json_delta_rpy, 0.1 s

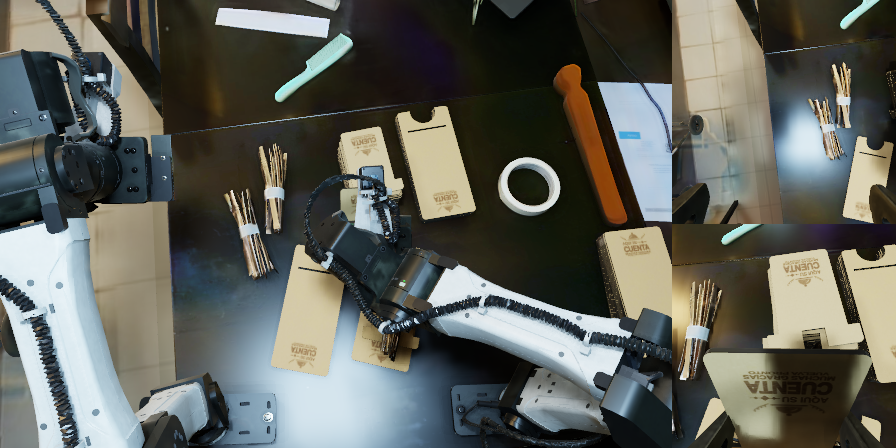R 261 -9 126, 70 5 -71, 4 -100 -4, 65. L 271 272 318, 47 -1 -88, -2 -100 0, 94. Camera -17 43 918, 33 -1 -94, -4 -100 0

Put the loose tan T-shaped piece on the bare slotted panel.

{"right": {"position": {"x": -9.4, "y": 9.2, "z": -1.9}, "rotation": {"roll": 0.0, "pitch": 5.1, "yaw": -1.3}, "grip": 0.63}}
